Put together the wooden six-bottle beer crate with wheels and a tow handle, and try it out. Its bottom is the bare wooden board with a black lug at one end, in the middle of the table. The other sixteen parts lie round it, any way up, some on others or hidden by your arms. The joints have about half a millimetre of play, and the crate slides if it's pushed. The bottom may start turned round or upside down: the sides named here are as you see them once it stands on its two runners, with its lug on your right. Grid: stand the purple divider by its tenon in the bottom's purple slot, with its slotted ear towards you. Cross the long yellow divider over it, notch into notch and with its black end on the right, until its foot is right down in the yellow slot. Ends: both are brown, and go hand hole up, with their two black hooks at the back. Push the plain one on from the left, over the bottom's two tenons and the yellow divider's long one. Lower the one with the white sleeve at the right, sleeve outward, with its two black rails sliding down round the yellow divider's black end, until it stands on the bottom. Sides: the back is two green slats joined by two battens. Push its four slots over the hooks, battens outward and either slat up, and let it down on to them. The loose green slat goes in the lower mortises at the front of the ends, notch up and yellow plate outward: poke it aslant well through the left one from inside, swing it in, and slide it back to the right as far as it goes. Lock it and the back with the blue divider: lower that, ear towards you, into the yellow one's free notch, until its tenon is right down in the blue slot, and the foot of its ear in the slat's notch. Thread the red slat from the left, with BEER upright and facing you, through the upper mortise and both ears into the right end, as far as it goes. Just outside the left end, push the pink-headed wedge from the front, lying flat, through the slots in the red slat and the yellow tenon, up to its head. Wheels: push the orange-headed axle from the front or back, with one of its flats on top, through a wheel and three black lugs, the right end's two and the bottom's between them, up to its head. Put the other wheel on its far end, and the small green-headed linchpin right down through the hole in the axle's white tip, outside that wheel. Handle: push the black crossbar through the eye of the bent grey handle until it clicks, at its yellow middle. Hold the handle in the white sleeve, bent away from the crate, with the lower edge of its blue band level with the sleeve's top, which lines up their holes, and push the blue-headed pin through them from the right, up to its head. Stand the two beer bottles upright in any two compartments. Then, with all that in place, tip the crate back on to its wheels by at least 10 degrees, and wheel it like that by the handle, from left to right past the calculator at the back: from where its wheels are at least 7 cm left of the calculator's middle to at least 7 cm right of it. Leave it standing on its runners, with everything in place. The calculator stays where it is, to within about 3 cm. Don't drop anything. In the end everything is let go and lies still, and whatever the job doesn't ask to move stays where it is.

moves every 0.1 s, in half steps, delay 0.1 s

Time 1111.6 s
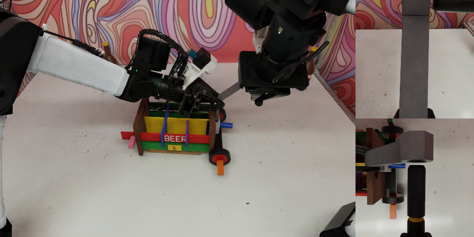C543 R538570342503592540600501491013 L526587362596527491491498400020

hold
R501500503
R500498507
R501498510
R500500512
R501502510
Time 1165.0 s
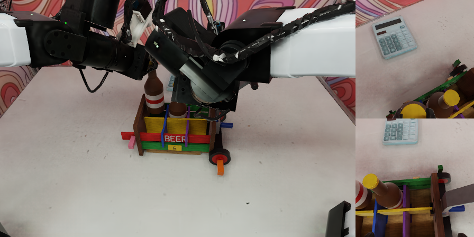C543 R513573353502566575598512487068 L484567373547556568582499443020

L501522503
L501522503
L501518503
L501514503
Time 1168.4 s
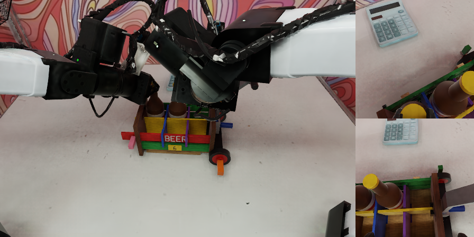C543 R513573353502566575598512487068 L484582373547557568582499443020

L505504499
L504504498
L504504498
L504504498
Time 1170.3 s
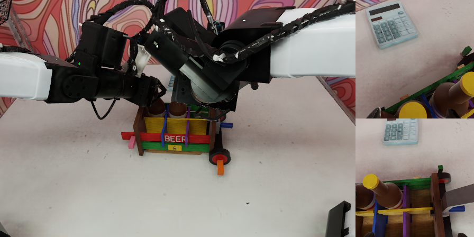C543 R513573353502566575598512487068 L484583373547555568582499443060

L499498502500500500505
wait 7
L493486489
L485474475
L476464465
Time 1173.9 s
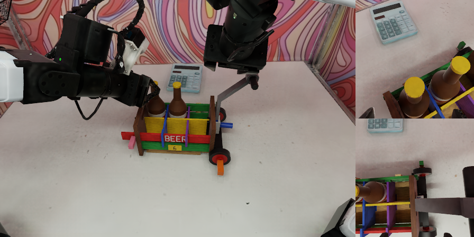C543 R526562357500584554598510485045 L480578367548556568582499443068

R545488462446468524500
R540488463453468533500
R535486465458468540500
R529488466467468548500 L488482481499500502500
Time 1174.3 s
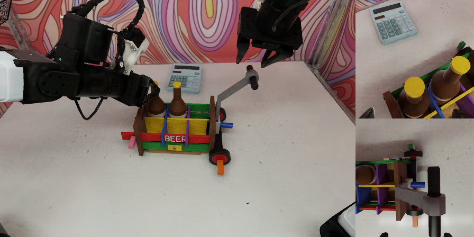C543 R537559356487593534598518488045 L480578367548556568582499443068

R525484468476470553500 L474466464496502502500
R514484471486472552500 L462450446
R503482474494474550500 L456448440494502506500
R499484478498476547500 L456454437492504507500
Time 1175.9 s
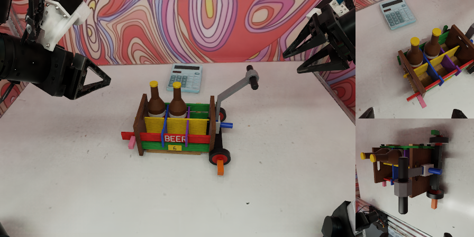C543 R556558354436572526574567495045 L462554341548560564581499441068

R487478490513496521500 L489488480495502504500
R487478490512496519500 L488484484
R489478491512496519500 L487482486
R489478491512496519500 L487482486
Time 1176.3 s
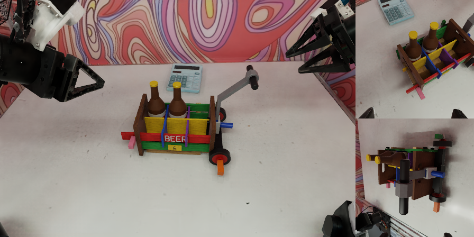C543 R557558355433568528571571497045 L460553338547562562580499440068

R489480491511496518500 L490484489
R485478489510496515500 L492488493
R484480488511496513500 L498490496
R484480488509496512500 L498492499
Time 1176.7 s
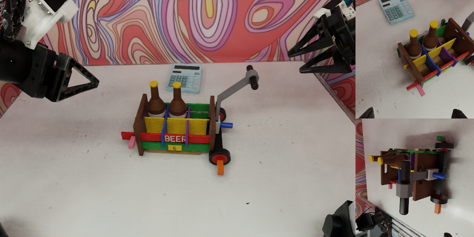C543 R558558355431566529569572499045 L459551337547562562580499440068

R485480489509496512500 L498490499
R488480493506498510500 L500490500
R490488494502498508500 L499492502
R493494496
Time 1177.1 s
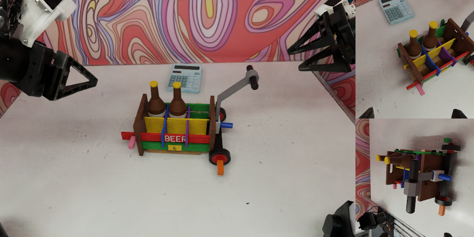C543 R556556354429563531567575503045 L459550336548562562580499440068

R496498495
L502504501
hold
hold
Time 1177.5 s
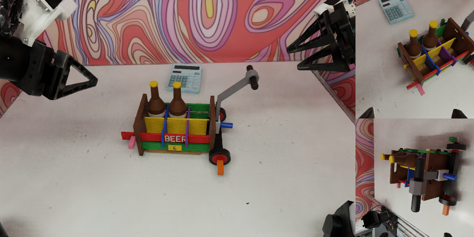C543 R556555354427561531565576503045 L459550336547563562580499440068

hold
hold
R487512506494500499514
R473520514487498495514
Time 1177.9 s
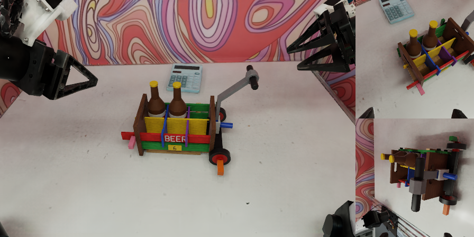C543 R555555353427561531565576503048 L459550337547563562580499440068

R461532523481500493508
R458540533477502489500
R464550537478506490500
R469558537483508490500
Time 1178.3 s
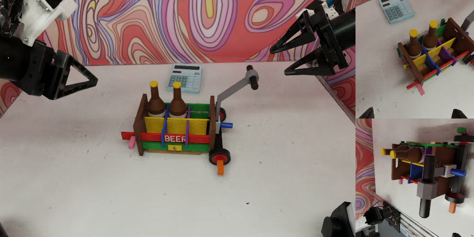C543 R548558354426563523565576500059 L459550337547563562580499440068

R473556535489508491500
R476548533495508493500
R481538533500508493500
R485532530501508494500
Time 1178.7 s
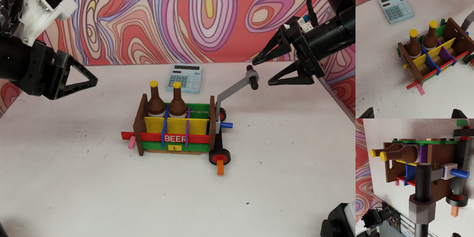C543 R542565356427566519566575494059 L459550337547563562580499440068

R491520527501506494500
R493516524503506495500
R492514521504504493500
R489518519501504494500
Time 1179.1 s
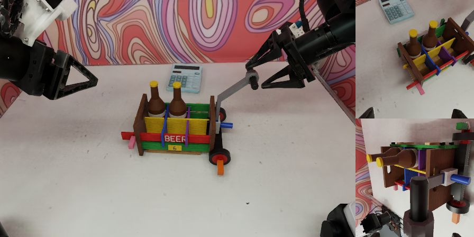C543 R540568358428566520566575493059 L459550336547563562580499440068

R489518519501504494500
R490518517501504494500
R494514518501504494500
R498510515504504493500
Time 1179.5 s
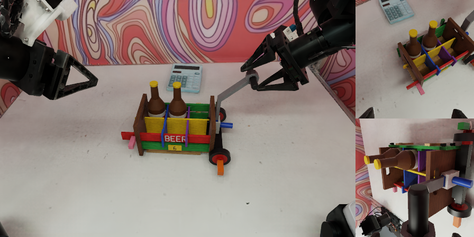C543 R538570359428566520566575493059 L459550336547563562580499440068

R501508514504504493500
R502508513503504495500
R500504512503502495500
R500504512503502495500
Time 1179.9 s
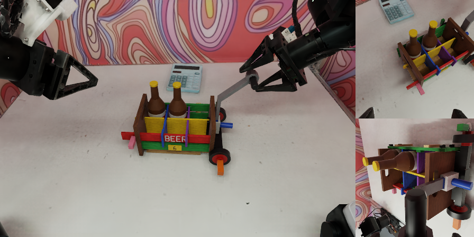C543 R538571360428566520566574492059 L459550336547563562580499440068

R501502510503502495500
R500502507
R501500505
hold
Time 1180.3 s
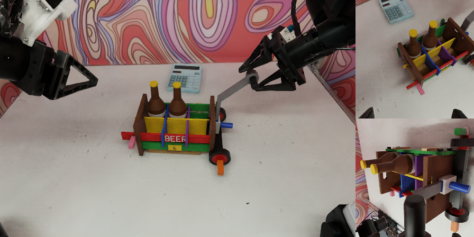C543 R538571361430568522568573493059 L459550336547563562580499440068

hold
hold
R500498500500500500460
R500498500500500500460
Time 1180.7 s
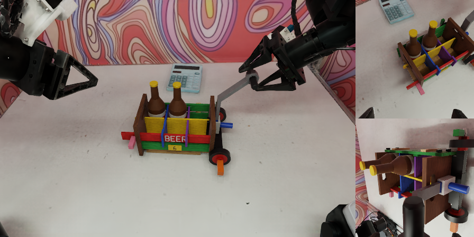C543 R538571361430568522568573493049 L459550336547563562580499440068

R500498500500500500460
R500500500498500499475
R500500500500500500476
R500500500500500500476
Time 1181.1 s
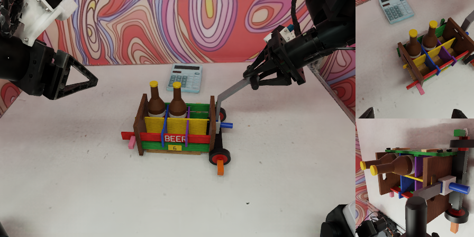C543 R538571361430568522568573493025 L459550336547563562580499440068

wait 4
R512506500499500506490
R522512499499502513490
R527516497501500519490
R534516497502500524490
R534516497501498526490
R530518497502498529490
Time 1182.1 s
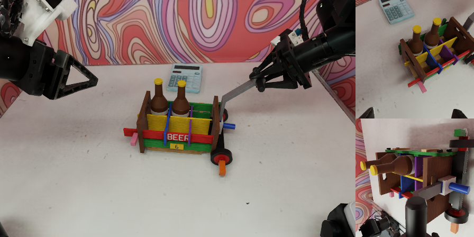C543 R542572360426563523564577492025 L459550337547563562580499440068

R524520498502496532490
R523522500502496532490
R522524499502496532490
R522526499501496533490
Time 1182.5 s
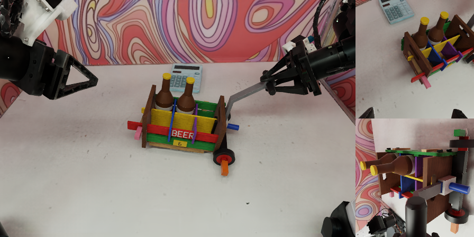C543 R548574360420555524556583493025 L459550337547563562580499440068

R503524499502496532490
R481522501503494527490
R452518502501496522490
R432514505500496516490
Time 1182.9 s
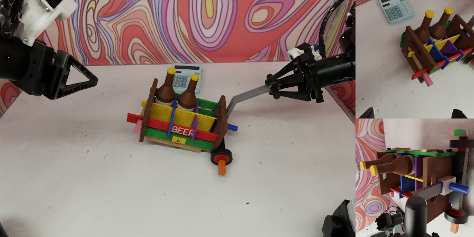C543 R549576360415547524547588494025 L459550337547563562580499440068

R420510507500498512490
R422508508500500507490
R423506509496502507490
R424506511496504507490
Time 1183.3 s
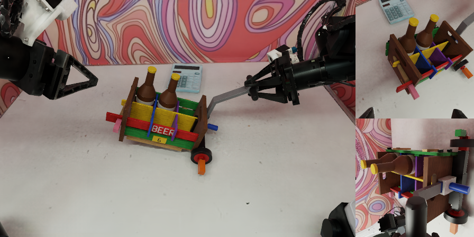C543 R537577361413543523544590498025 L459550337547563562580499440068

R424506511494504506490
R425506510494504506490
R427506511495506504490
R428506512495506504490
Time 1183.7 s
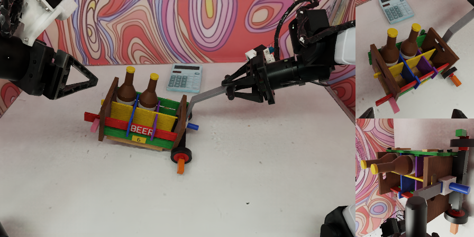C543 R524577362412543522543590498025 L459550337547563562580499440068

R453506510495506504490
R459506511495506504490
R463508508495506504490
R462506510497504505490
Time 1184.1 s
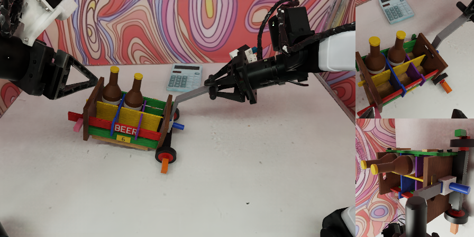C543 R515577362413543523544590497025 L459550337547563562580499440068

R469508510497504505490
R473508510497502505490
R476508509497502505490
R476508509497502505490
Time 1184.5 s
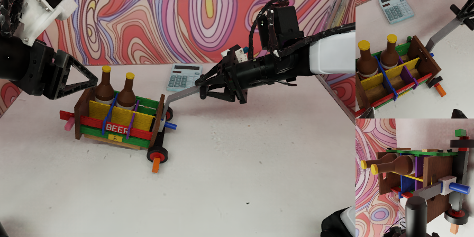C543 R510577363413543523544590497025 L459550337547563562580499440068

R478506510497502505490
R478506510497502505490
R479506509
R483506509
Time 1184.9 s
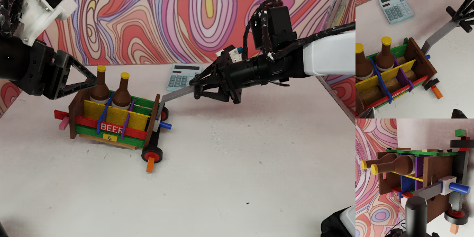C543 R507577363413543523543590496025 L459550337547563562580499440068

R489506510
R493506508
R495506509
R495506509
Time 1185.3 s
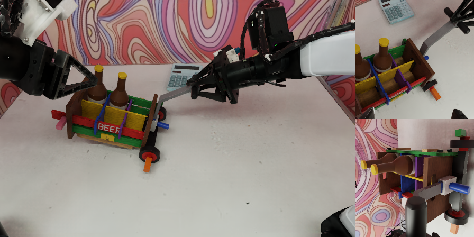C543 R506577363413543523543590496025 L459550337547563562580499440068

R495506509
R496506507
R500504504
R502504504
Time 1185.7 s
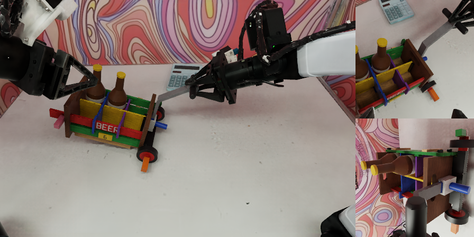C543 R505577364412542523542591495025 L459550337547563562580499440068

hold
hold
hold
hold
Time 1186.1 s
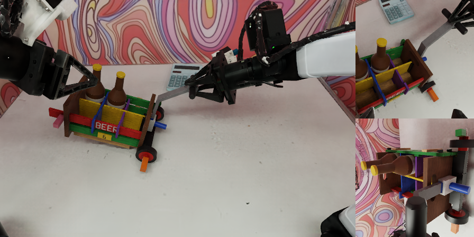C543 R505577364412541523541591495025 L459550337547563562580499440068

hold
hold
R526502499
R548502498
R570502495
